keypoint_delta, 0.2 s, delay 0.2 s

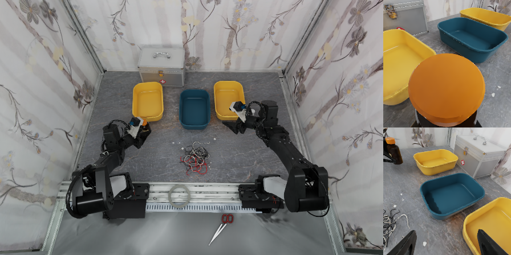R 164 775 485, -78 38 50, 50 -12 86, 74. L -225 867 465, 60 38 70, 76 -1 -65, 40. Camera 963, 0 88 48, 100 0 0

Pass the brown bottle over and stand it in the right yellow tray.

R436478519523521388439541400 L592470532525499430602498390
